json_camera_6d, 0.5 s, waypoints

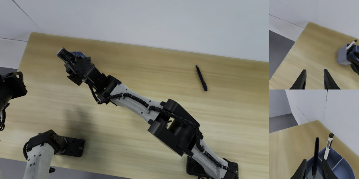R -263 -106 631, -77 -45 45, 58 -79 20, 28. L -388 -43 505, -22 -54 81, 96 -28 7, 31. Camera 701, 0 -25 -97
{"right": {"position": [-0.263, -0.106, 0.631], "rotation": [-0.262, -0.418, -0.870, 0.580, -0.789, 0.204], "gripper": 0.028}, "left": {"position": [-0.388, -0.043, 0.505], "rotation": [-0.188, -0.796, -0.575, 0.957, -0.280, 0.074], "gripper": 0.031}}

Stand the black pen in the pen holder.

{"right": {"position": [-0.188, -0.074, 0.539], "rotation": [-0.236, -0.404, -0.884, 0.580, -0.788, 0.205], "gripper": 0.028}, "left": {"position": [-0.388, -0.043, 0.504], "rotation": [-0.188, -0.796, -0.575, 0.955, -0.285, 0.083], "gripper": 0.031}}
